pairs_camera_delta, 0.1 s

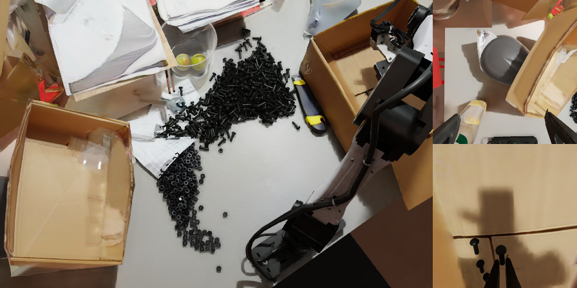R 384 -128 985, -1 30 96, 94 -32 11, 5. L -399 144 617, -22 -4 97, 84 -51 17, 92. Camera 932, 0 -34 -94

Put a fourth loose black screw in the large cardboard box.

R: position x=-1 y=+7 z=+9 rotation rx=+0.2 ry=-1.5 rz=+0.6 grip=-5 | L: position x=+0 y=+0 z=+0 grip=+1
